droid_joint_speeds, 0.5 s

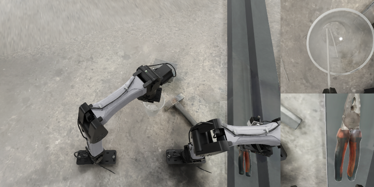R joints -88 78 76 -85 2 -72, 10 -456 193, -2 -5 -100, -26 -96 5, 64. L joints -52 102 107 -85 -5 -39, 236 -38 223, 17 -6 -98, -21 -98 2, 2. Camera -123 17 952, 47 -1 -88, -1 -100 1

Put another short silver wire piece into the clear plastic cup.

[0.00, 0.00, 0.00, 0.00, 0.00, 0.00, 0.30, 0.11, 0.46, 0.15, 0.01, 0.23, 0.14, 1.00]
